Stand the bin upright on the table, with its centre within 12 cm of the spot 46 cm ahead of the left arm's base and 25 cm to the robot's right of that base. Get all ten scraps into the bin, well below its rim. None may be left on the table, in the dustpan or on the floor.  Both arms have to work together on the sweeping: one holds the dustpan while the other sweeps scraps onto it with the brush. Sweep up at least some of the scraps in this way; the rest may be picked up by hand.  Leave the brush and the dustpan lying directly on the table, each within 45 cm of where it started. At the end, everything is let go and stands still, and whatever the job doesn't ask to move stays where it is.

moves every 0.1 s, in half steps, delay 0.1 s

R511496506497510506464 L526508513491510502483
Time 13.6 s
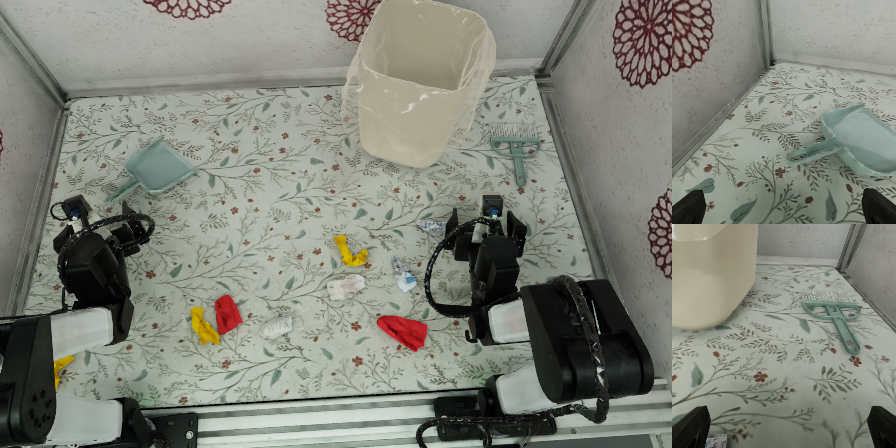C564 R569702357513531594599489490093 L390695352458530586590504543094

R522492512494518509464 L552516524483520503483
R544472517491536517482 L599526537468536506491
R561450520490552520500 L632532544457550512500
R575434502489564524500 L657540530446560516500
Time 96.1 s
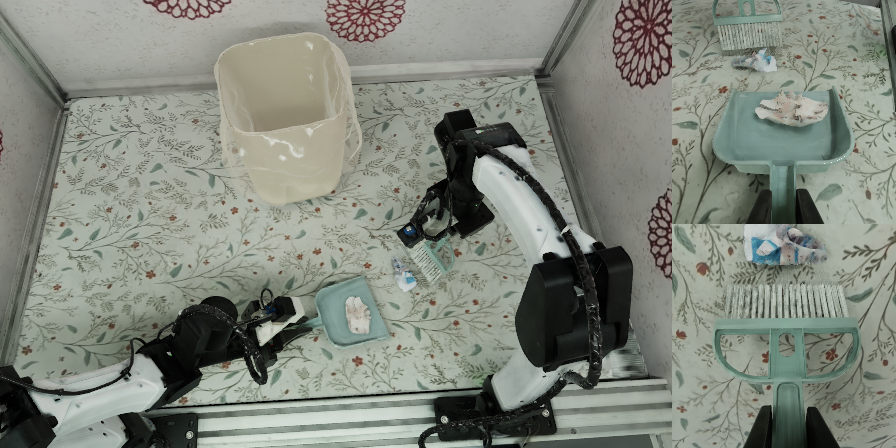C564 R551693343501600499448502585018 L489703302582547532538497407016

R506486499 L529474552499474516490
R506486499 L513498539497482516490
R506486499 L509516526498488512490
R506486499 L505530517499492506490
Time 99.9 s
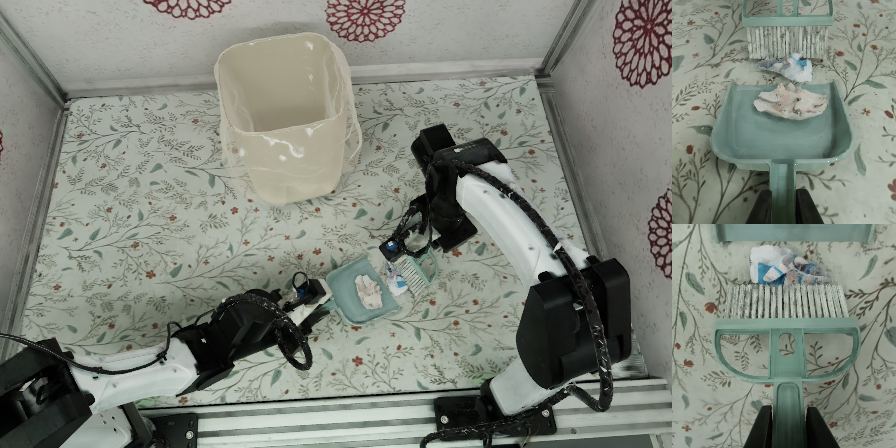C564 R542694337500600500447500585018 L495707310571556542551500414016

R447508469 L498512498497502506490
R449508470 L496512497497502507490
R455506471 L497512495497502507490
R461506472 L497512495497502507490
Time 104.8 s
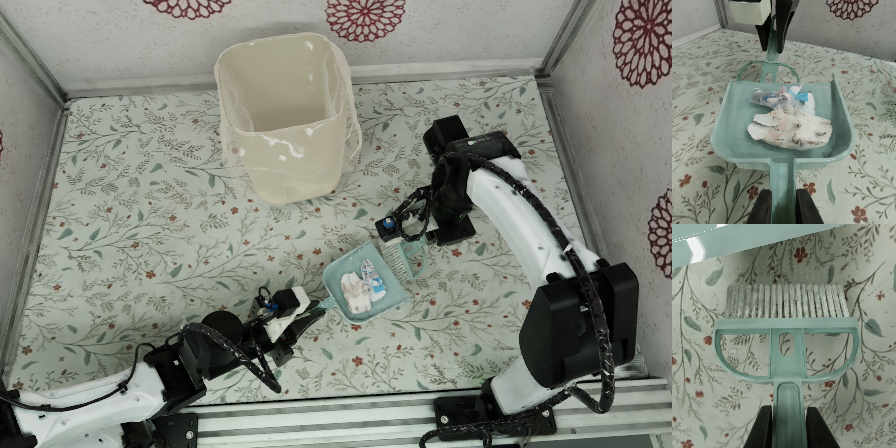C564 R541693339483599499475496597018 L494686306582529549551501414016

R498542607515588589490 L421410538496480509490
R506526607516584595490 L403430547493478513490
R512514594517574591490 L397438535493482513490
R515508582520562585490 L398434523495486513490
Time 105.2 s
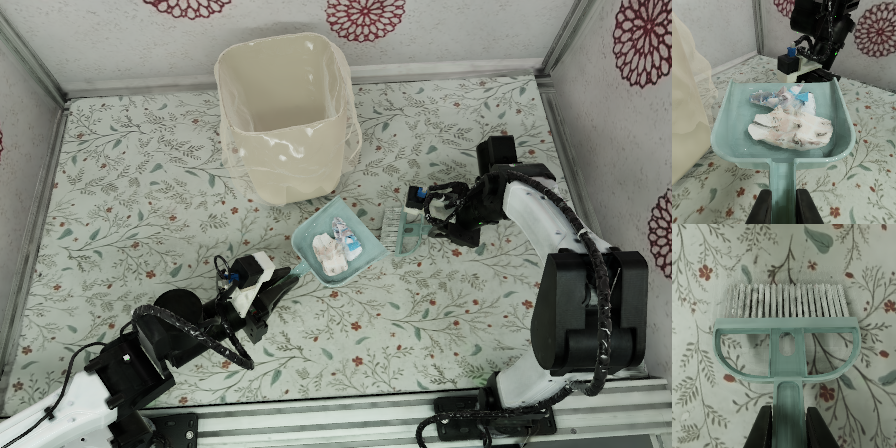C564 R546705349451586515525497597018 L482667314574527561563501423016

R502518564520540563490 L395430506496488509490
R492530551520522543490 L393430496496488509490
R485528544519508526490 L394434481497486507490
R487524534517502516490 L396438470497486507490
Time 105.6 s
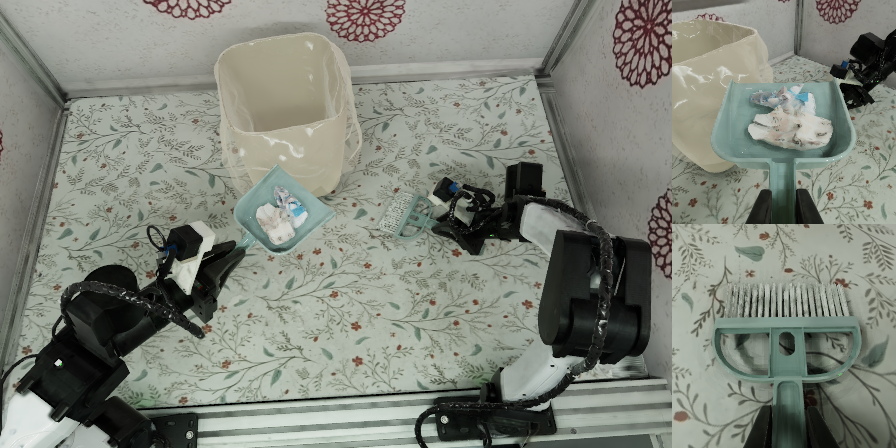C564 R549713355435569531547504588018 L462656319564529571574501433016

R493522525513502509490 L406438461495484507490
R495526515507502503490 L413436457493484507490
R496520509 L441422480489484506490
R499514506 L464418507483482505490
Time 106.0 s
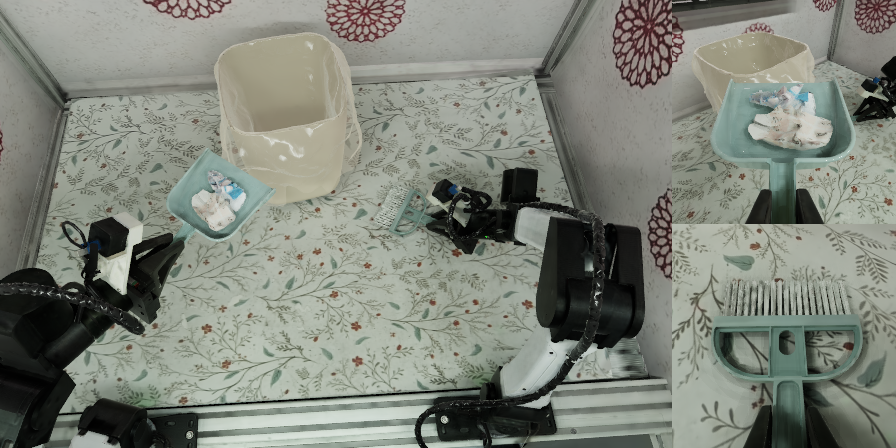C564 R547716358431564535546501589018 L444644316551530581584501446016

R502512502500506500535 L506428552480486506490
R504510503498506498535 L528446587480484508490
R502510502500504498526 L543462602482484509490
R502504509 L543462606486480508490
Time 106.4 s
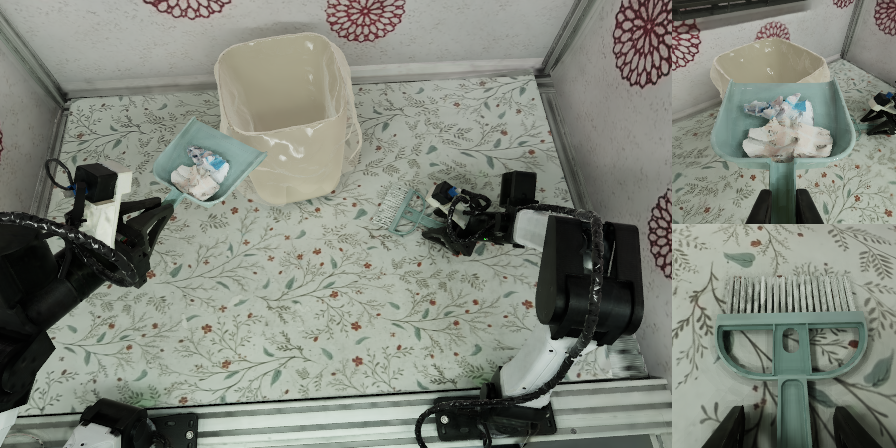C564 R547717358431563535546502589051 L447633326546540580587499450016

R509482504 L537456595495482507490
R518460499 L533450584499484504490
R523432494 L528452579501488504490
R532404494 L528460579497490504490
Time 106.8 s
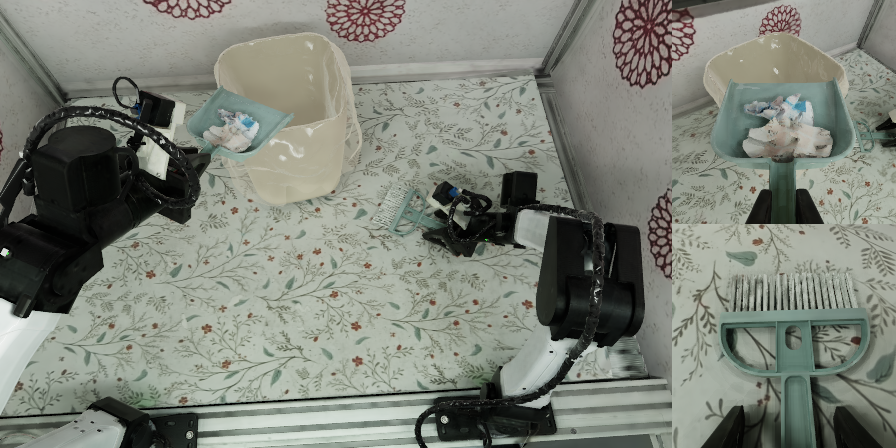C564 R548716356431564533547504588051 L456632344539549578590499456016

R526402501509500496500 L528468579495494505490
R518416499509498498500 L528470575493496505490
R507450495 L526470566493498505490
R503470496 L525472560493498505490
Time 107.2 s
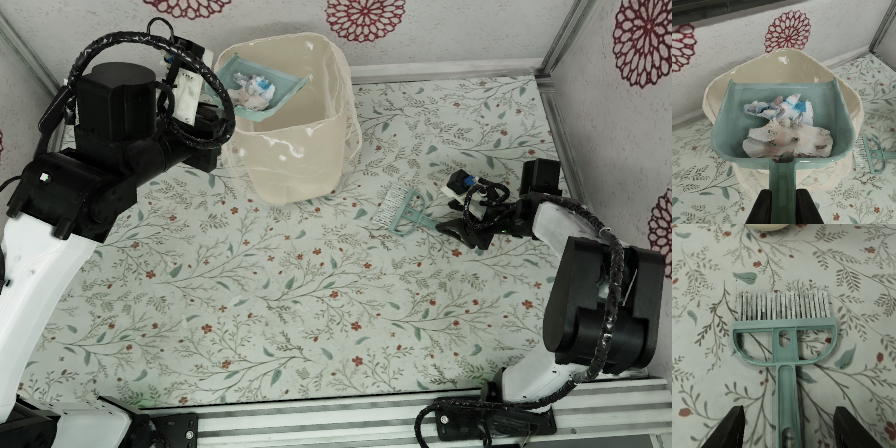C564 R552705356432565535548503588051 L462629360535553577591500458016

R500476502506498499500 L523474549493500505490
R500472510510500500500 L520478545493500505490
R502472513512500500500 L514484531493500505490
R501474515510500500500 L510488522493500505490
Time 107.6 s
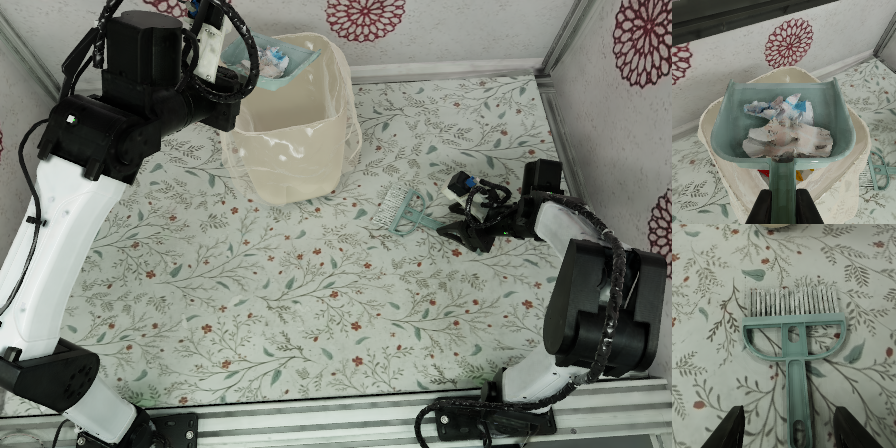C564 R552705354432566533547505588051 L467626371534556575591500459016

R501476515510500500500 L506492511493500505490
R501478515510500500500 L505492507495500503490
R501478515510500500500 L501482496506500501490
R501478515510500500500 L498470491517500497490
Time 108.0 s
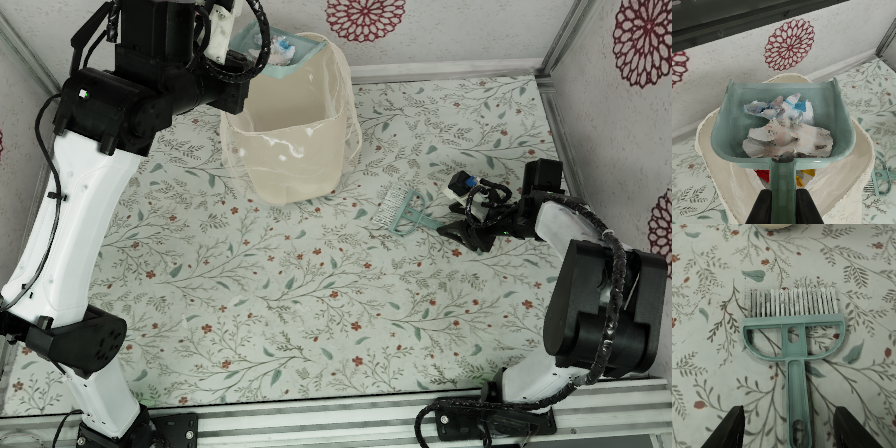C564 R552704354432566533548505588051 L469626375534558574591500459016

R501478515510500500500 L503466493542502526490
R501478515510500500500 L511442494569502554490
R501478515510500500500 L518422491585502590490
R502480513510500500500 L518414493591498611490
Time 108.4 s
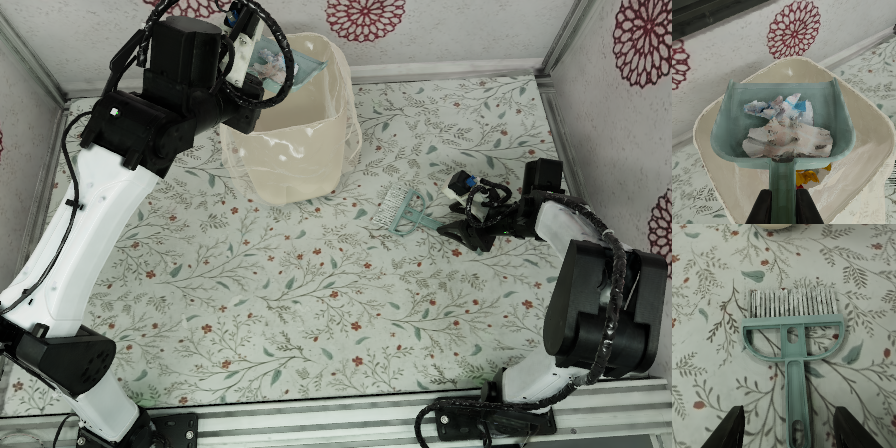C564 R552704354432565533548505588051 L472633374526557578588519457016

R500484510508500500500 L506418503589494619490
R500490508506500501500 L494428509585488620490
R501494506 L489430516580488611490
R499494506 L484422521578490601490
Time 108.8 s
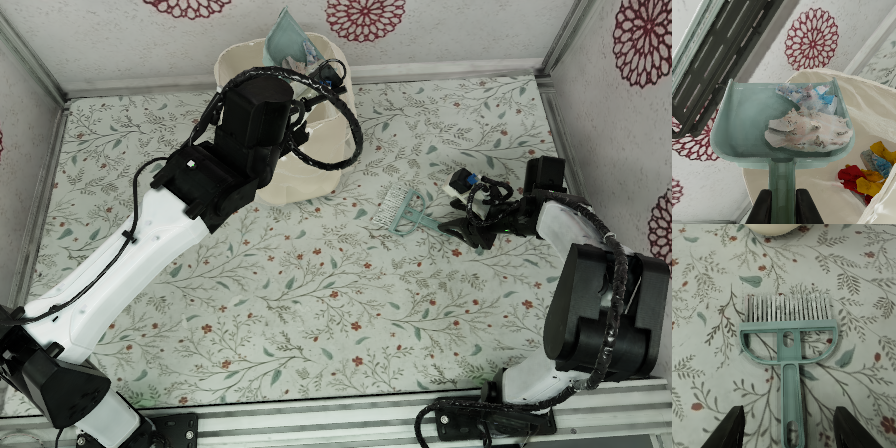C564 R552702355432565535548503588051 L480636373506535593554578467016

R499494506 L478416508574488590490
R499494506 L476414495573486585490
R499494506 L473420481565482574490
R499494506 L471424470557480564490
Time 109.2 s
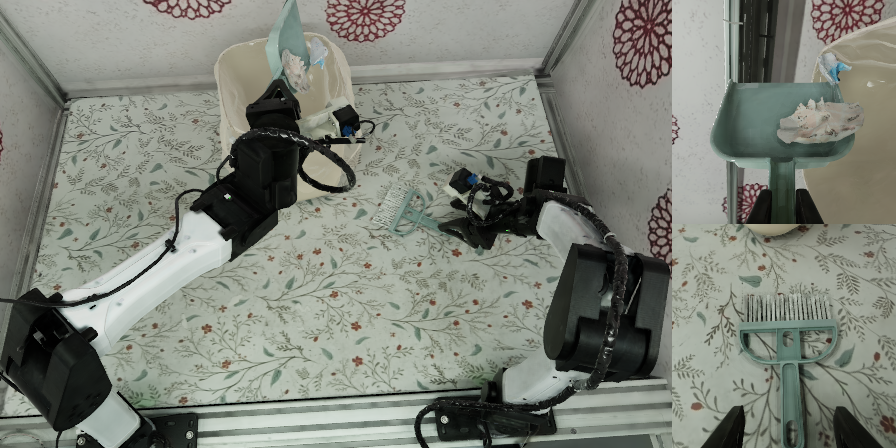C564 R553702355432565535548503588051 L479638377495508600507599493016

R499494506 L472426466546482546490
R499496504 L474436468536482533490
R499496504 L478446477527488519490
L485454485519492508490
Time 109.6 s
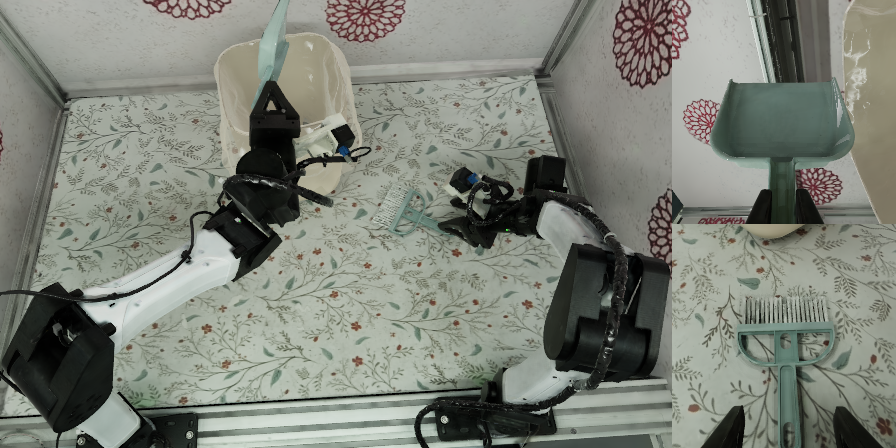C564 R552702356432564536548501588051 L476634374489487599480598510016

L492464490512496502490
L495472493508498500490
L502474500502504488490
L509470508496508477490
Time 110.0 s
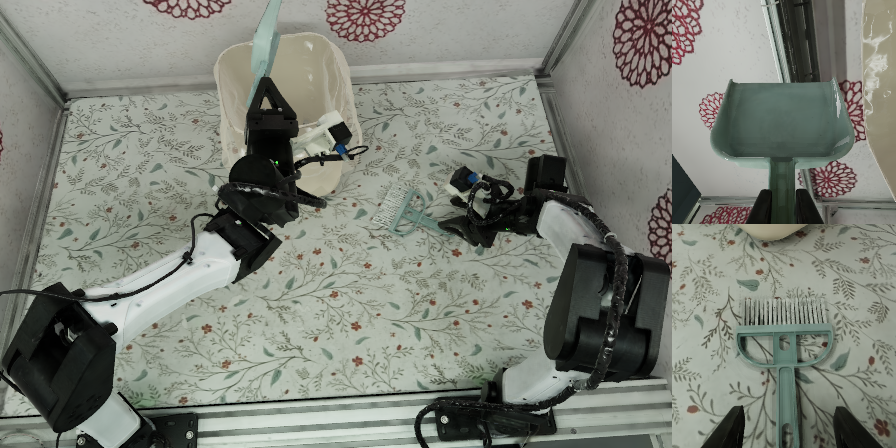C564 R552702356432564536547501588051 L475632373487483598478596514016

L515464517486516457490
L520454522479520439490
L515458515472520425490
L505470507463518419490
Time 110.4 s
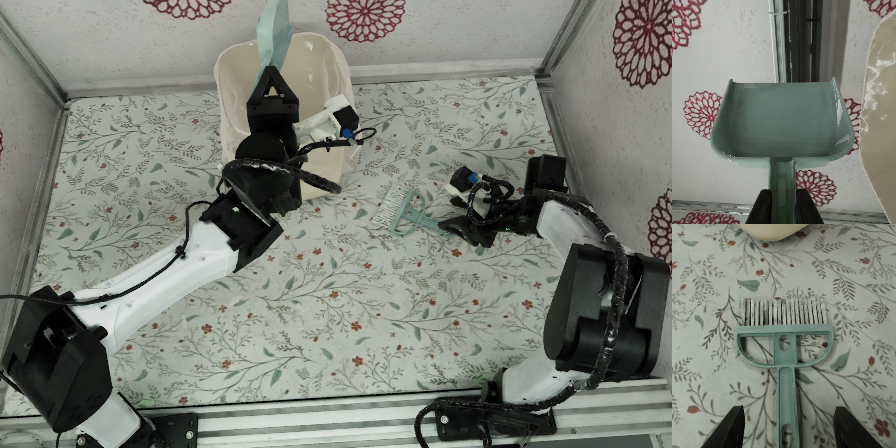C564 R552702356432564536547501588051 L478627375490491599498600509016

L487484493456512414490
L473490481452506411490
L464494477448506402490
L457494478445508394490
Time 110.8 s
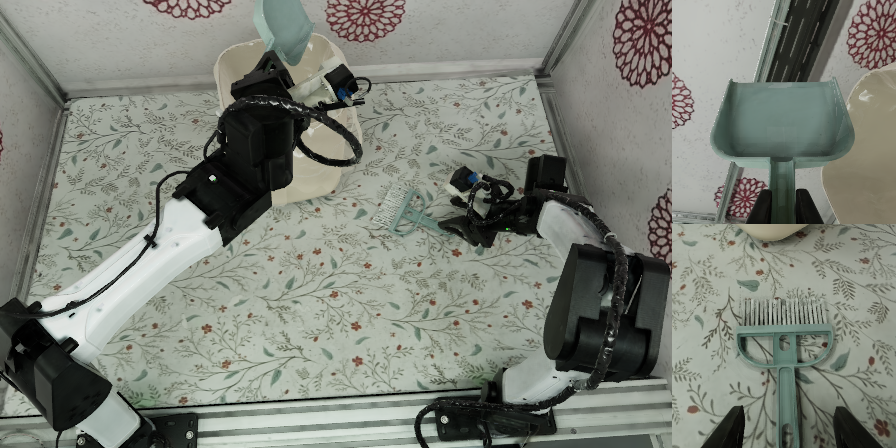C564 R552702356432564536547501588051 L478624377496512599538592490016

L456492483442510381490
L462494487437514374490
L478496479437514382490
L493504474439514393490
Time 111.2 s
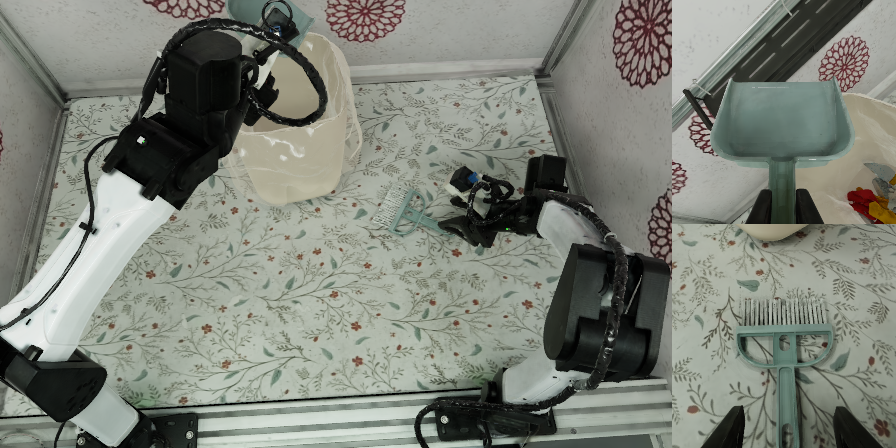C564 R552702356432564536547501588051 L469619377512533594580553471016

L510518471447514418490
L514520470455514436490
L513512474469510459490
L510498480482506476490
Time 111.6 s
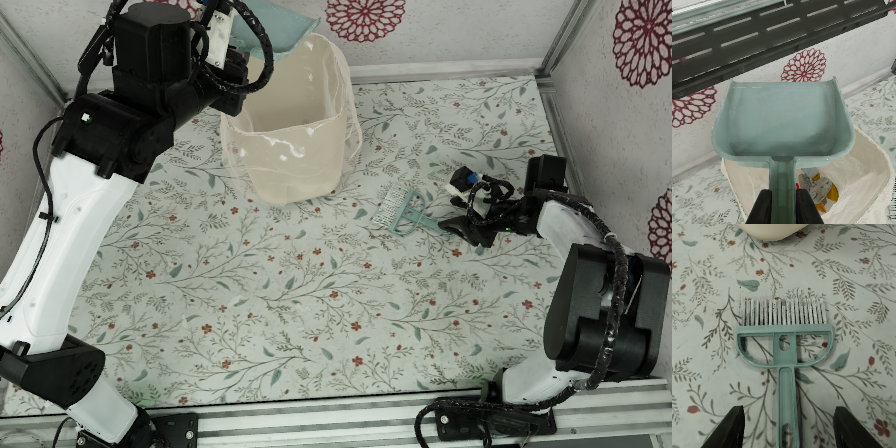C564 R552702356432564536547501588051 L468621375531546583591510461016

L507486487494504487490
L504484491500504492490
L502484492501504494490
L499484494
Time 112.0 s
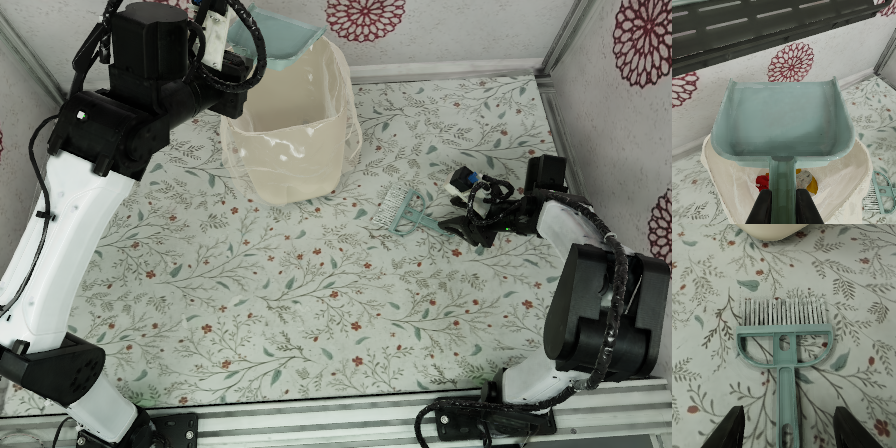C564 R552702356432564536547501588051 L469622374535549580591501459016

L499484496
L497484495
L497484495
L497484495
L495484495
L495484495
L497484495
L495484495
L495484495
L495484495
L495484495
L495484495
L495484495
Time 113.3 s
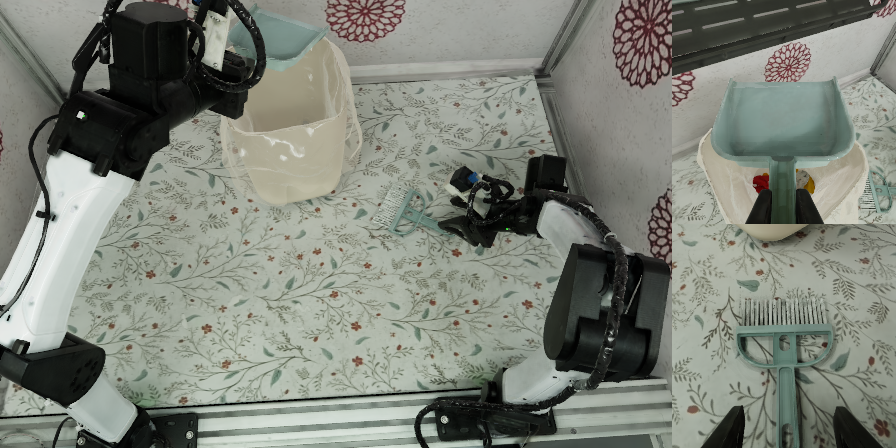C564 R552702356432564536547501588051 L469622374536549580591500459016

L497484495
L497484495
L499484496
L497486495
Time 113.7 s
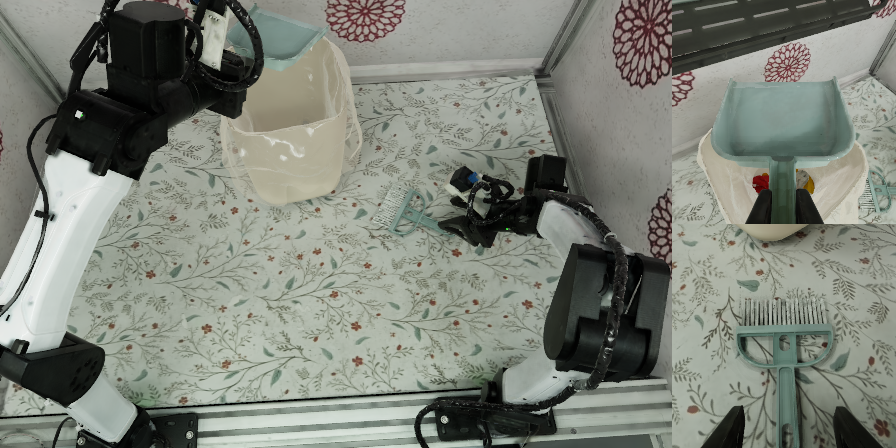C564 R552702356432564536547501588051 L469622374537548579591500458016

L499486496
L499488496
L499488496
L461488488502490502490
L427488480500482502490
L366494456497468504490
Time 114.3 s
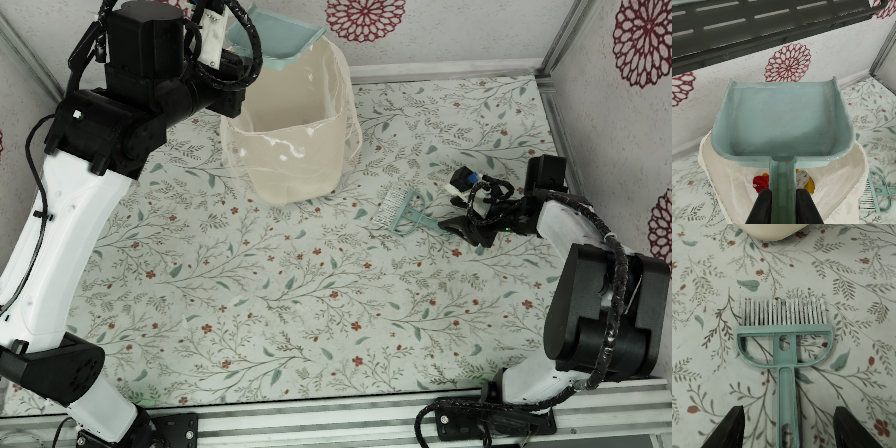C564 R552702356432564536547501588051 L467622374536549580591500459016

L324496431497458506490
L319510414495456507490
L334524411495460507490
L364568433491470506490
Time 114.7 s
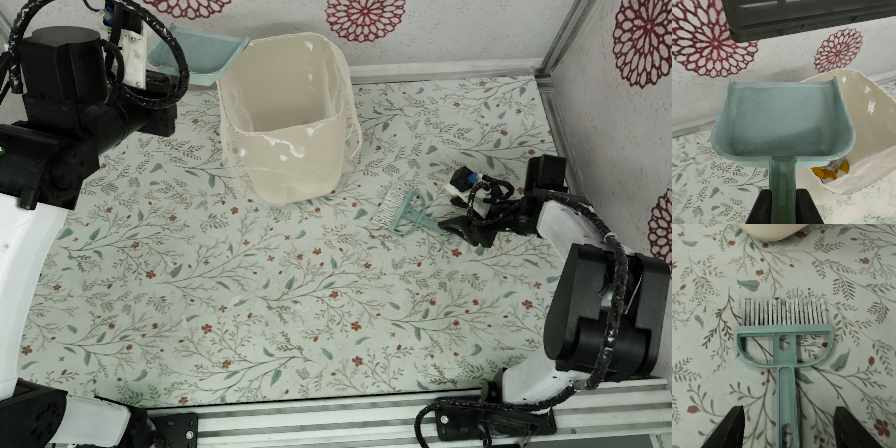C564 R552702356432564536547501588051 L441623364518551584598501478016

L382606459486478508490
L407632498489494506490
L428634527495506505490
L448630539503520505490
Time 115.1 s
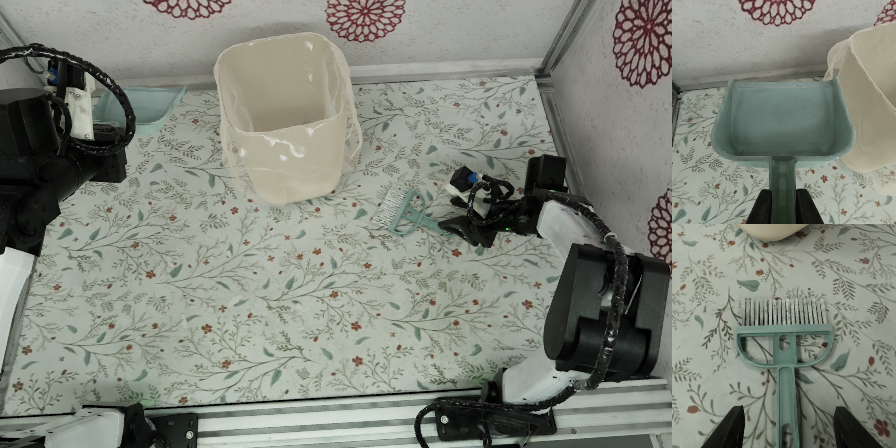C564 R552702356432564536547501588051 L419642356504561579600501494016

L459622541511528504490
L467620532516532501490
L471624525518534501490
L475624505520536500490
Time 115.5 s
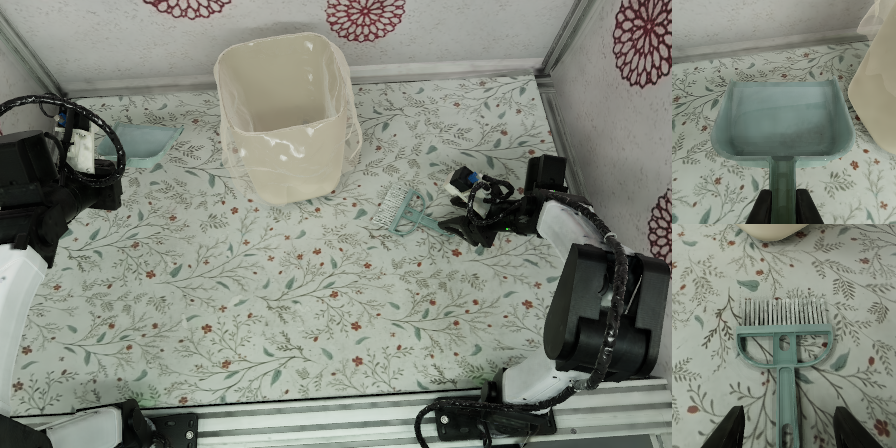C564 R552702356432564536547501588051 L409667358510564576599499487016

L478622490522536500490
L486612477526534501490
L495602473528534501490
L513586486526530503490
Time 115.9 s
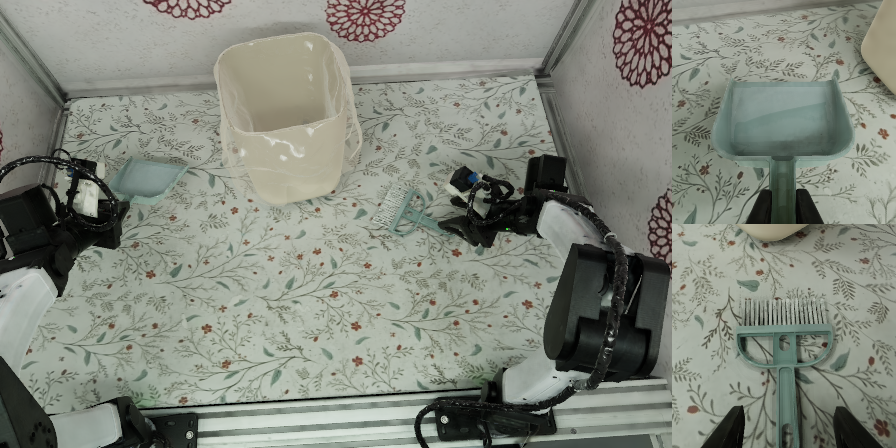C564 R552702356432564536547501588051 L403692353521562576597495477016

L522572500524526505490
L526548513521522506490
L520534514519516506490
L516524513517512505490
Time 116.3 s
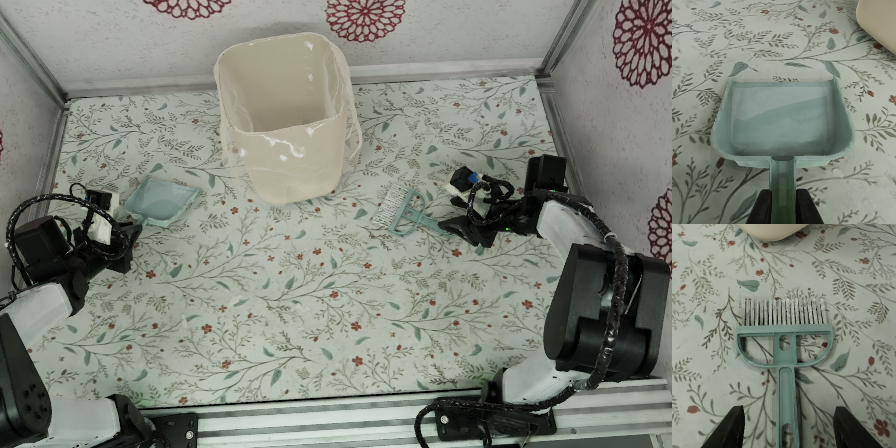C564 R552702356432564536547501588051 L403706350527558577595496470016

L515524507513510505490
L514518503508508502490
L515510499506508501490
L515508497502508500537
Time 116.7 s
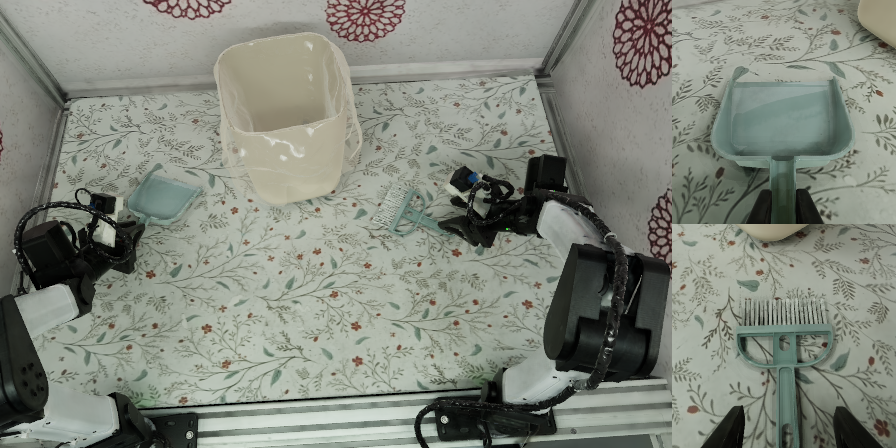C564 R552702356432564536547501588051 L403708352527554580595500468016

L517510495500508500537
L518512493500508500527
L516514493498508500500
L516514491498508500500
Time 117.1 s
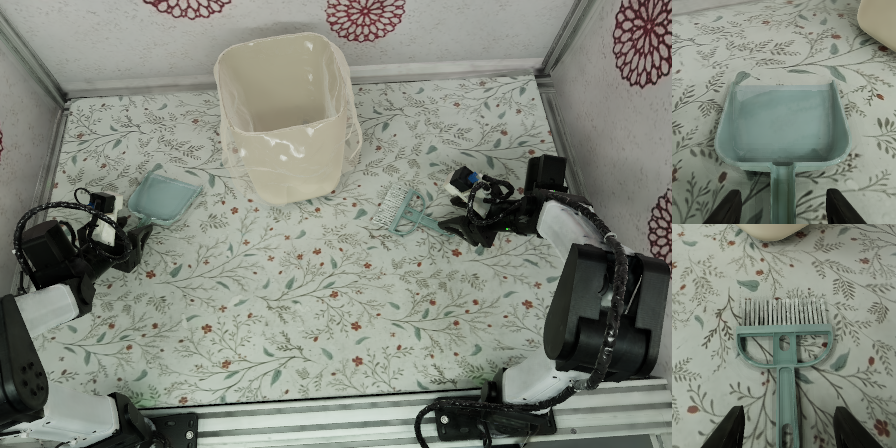C564 R552702356432564536547501588051 L403707353527553581595501468051

L518516491498508500500
L516516491498506500500
L516516491496506497500
L516516491496506497500
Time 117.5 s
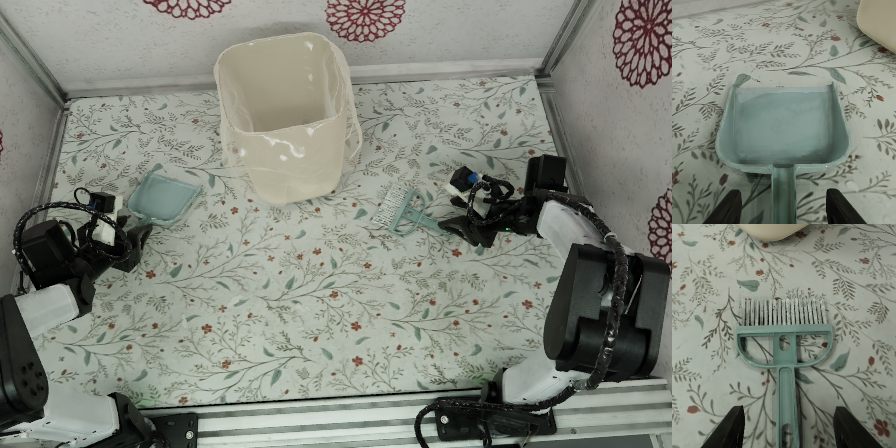C564 R552702356432564536547501588051 L403707353527552581595501468051

L516518489496506497500
L516518489496506497500
L516518489496506497500
L516518489496506497500
L516518489494506497500
L516516491496506499500
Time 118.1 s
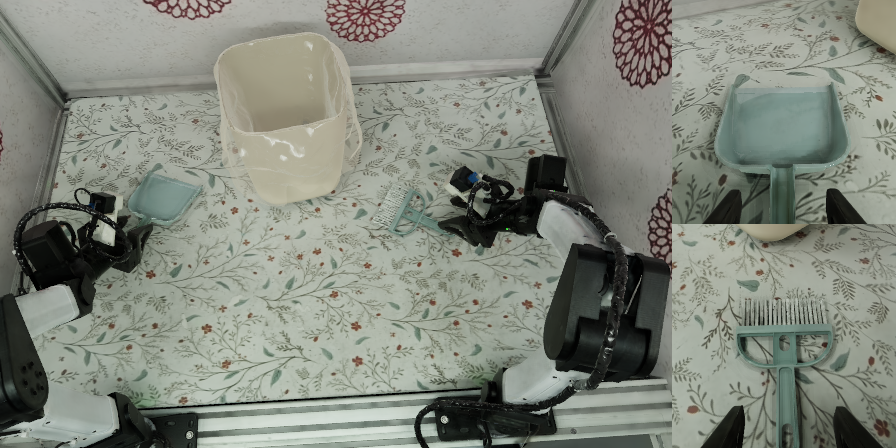C564 R552702356432564536547501588051 L403707353527552581595501468051

L514514492496506499500
L514514492496506499500
L512514492496506499500
L512514492496504499500
L512514492496504499500
L512514492
L512514492496504499500
L512514492
L509512494
L507508495
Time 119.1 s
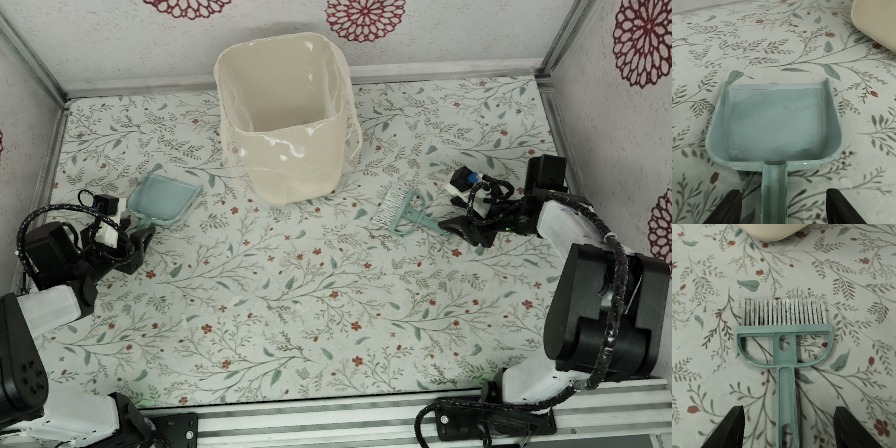C564 R552702356432564536547501588051 L405709352529553580594500466051

L504504499
L502502498
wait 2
L498482489
L496464481
L493438472
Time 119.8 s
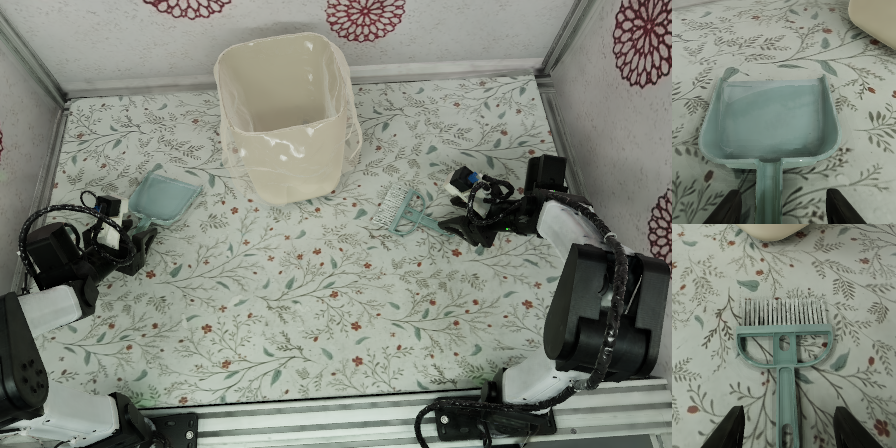C564 R552702356432564536547501588051 L405709351529553579594500465051

L488420467
L488432469
L491448474
L497472483494502497500
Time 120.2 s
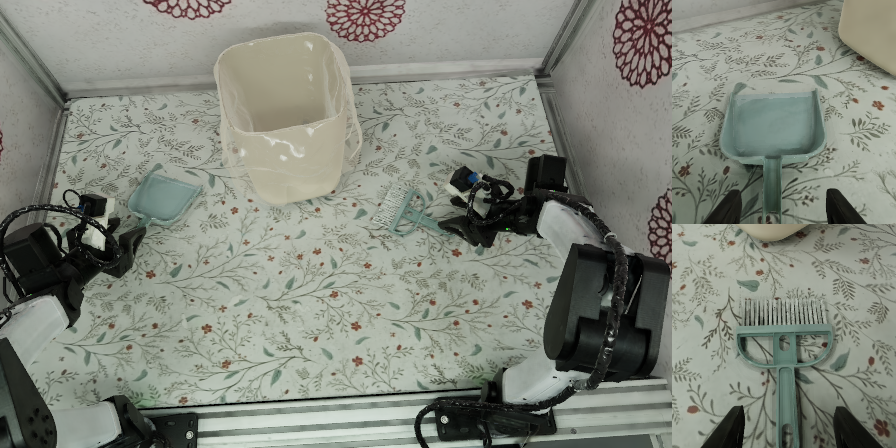C564 R552702356432564536547501588051 L404698347529552581594502465051

L498486489
L496486497
L494482501
L493480505
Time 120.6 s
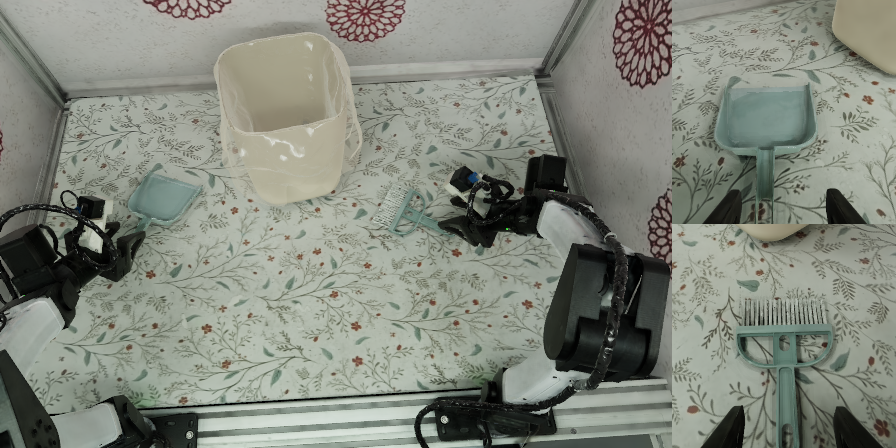C564 R552702356432564536547501588051 L405698345531554578593499464051

L493478505
L491478504
L493478505
L493478505
L491478506
L491478506
L493478507
L491478506
L493478507
L491478506
L491478506
L491478506
L493478507
L493478507
L493480505
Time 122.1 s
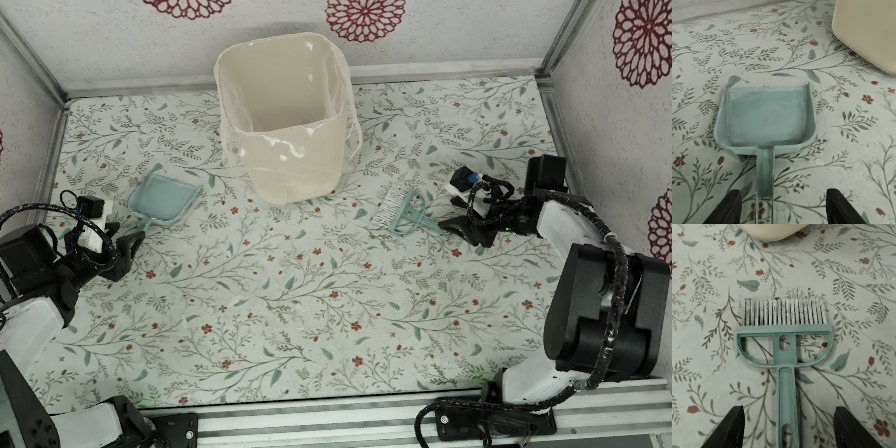C564 R552702356432564536547501588051 L404698345531554578593499464051

L495484503
L495484503
L495482503
L495482503
L495482503
L495482503
L495482503
L495484503
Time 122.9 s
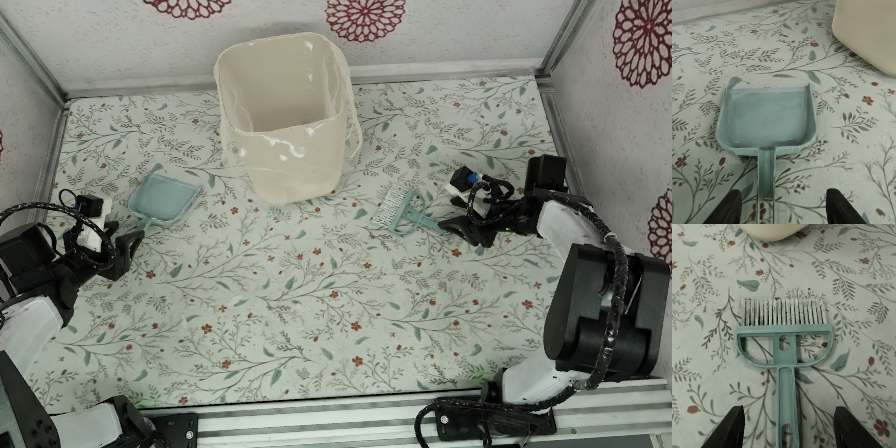C564 R552702356432564536547501588051 L404697345531554578593499464051

L496488501
L496488501
L496488501
L497488504
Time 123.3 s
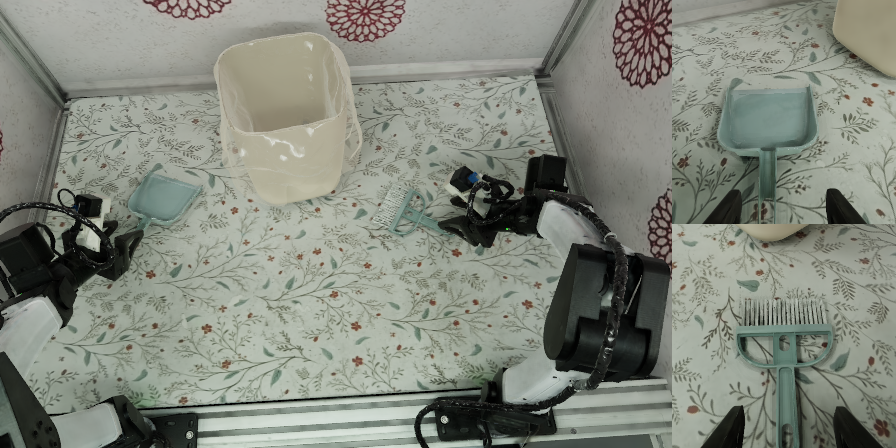C564 R552702356432564536547501588051 L404697345531554578593499464051

L497488504
L497488504
L497488504
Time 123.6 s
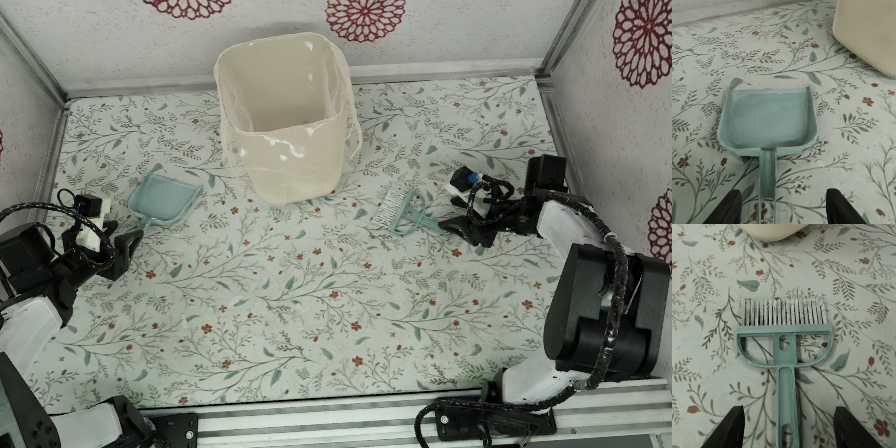C564 R552702356432564536547501588051 L404697345531554578593499464051

done
